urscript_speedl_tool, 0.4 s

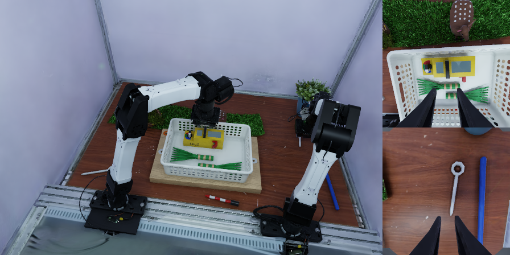R 493 822 782, 4 94 34, 99 1 -15, 28. L 63 712 730, 4 96 29, 99 1 -17, 39. Camera 882, 1 71 71, 100 -1 0

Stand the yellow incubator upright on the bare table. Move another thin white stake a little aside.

speedl(in_tool([0.004, 0.008, 0.020, -0.02, 0.04, 0.05]), a=5) # right
rq_move(178) # right
speedl(in_tool([0.000, -0.002, -0.002, 0.01, 0.00, 0.00]), a=5) # left
rq_move(146) # left
